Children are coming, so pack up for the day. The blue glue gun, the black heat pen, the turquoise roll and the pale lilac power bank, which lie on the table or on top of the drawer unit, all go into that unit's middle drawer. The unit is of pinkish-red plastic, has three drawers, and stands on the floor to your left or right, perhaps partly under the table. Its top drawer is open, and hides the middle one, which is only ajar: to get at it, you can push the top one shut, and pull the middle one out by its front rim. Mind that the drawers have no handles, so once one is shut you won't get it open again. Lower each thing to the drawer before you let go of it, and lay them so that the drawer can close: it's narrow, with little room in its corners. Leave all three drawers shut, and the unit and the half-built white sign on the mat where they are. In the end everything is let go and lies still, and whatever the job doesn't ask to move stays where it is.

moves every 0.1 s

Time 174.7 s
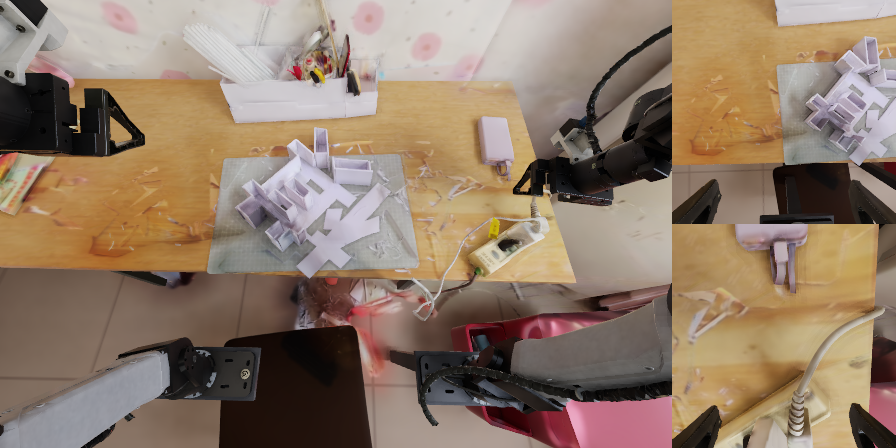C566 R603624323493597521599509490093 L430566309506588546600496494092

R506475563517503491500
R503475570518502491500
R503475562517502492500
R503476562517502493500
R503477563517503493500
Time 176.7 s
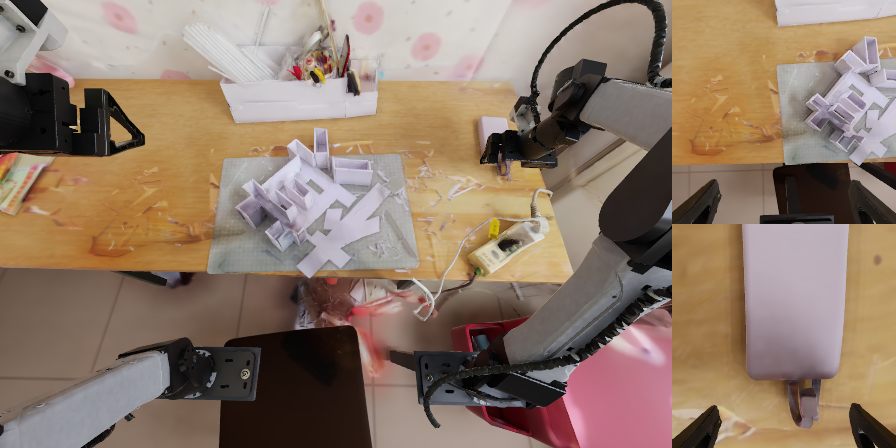C566 R601637352502596526600500492093 L430566309506588546600496494092

R504474531515501498500
R503474530515501498500
R503474530515501498500
R503475528514501498500
R502476525512500498500
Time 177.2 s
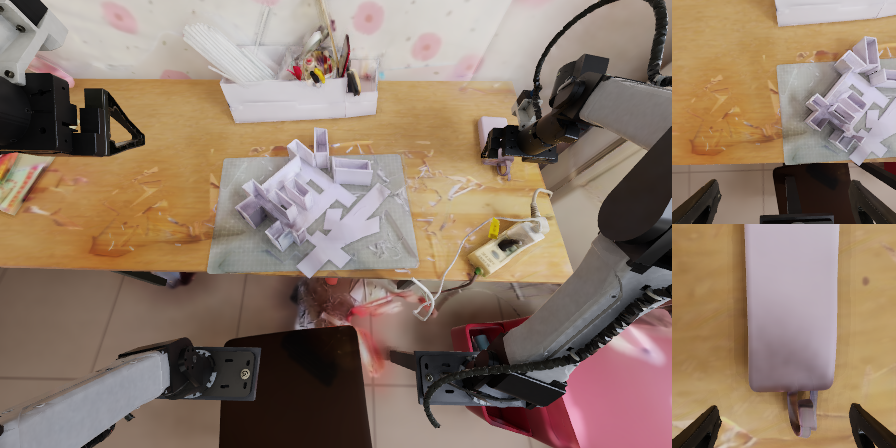C566 R601635356504595532600499490093 L430566309506588546600496494092

R502480518510500499500
R502486511507500499500
R501491504504500499500
R501492501
R500494498
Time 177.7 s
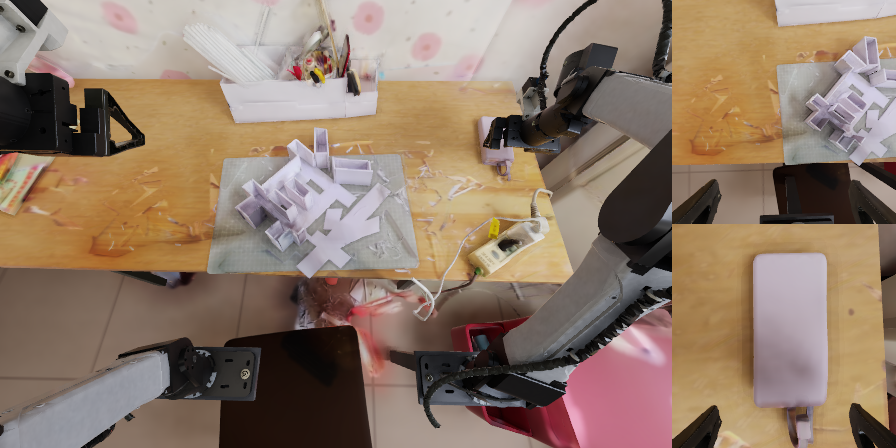C566 R602631360505592539600499490093 L430566309506588546600496494092

R500497497
R499501497
R499504496
R499506496
R500505497
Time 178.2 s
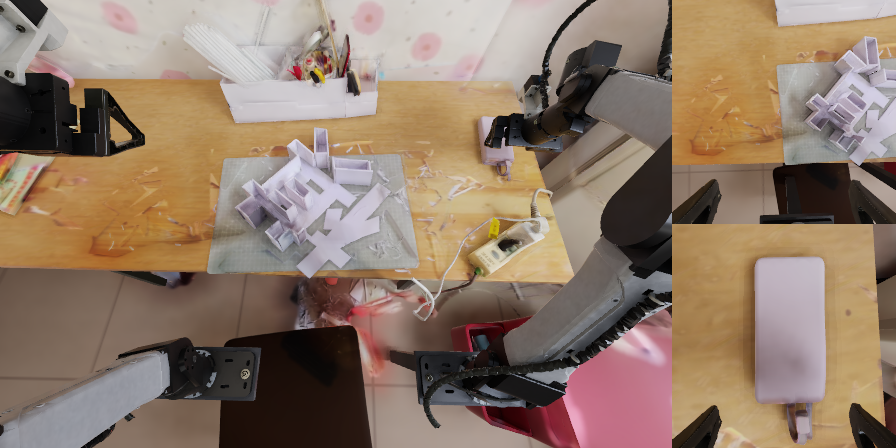C566 R602630360505592539600499490093 L430566309506588546600496494092

R500503498
R500502499
R500502499
hold
R500502499
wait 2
R504506500
R507510501
R507510501
R506510501
R505522504
R506535506
